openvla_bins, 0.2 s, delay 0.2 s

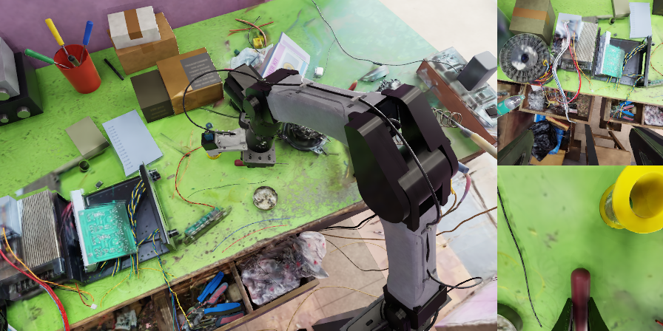R 6 -9 774, -17 46 87, -3 -89 46, 15. L -294 182 341, -29 1 96, 84 -48 25, 92. Camera 701, 0 -45 -89

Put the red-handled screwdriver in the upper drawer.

131 166 101 124 125 117 0 128 128 128 128 128 128 255
